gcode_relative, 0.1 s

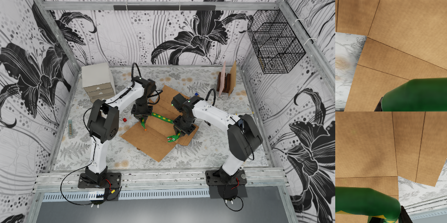R 205 -83 83, -18 23 -96, -66 -75 -6, 19. L 287 106 82, -27 2 -96, -13 -99 1, 19. Camera -151 1 936, 50 -3 -87, -3 -100 2

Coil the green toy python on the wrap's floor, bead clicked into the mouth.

T1 G91 G1 X9.6 Y3.3 Z-4.3 A1.0 B0.8 C-5.3 S0.0
T2 G91 G1 X3.8 Y-5.9 Z-3.3 A0.3 B1.3 C5.9 S0.0
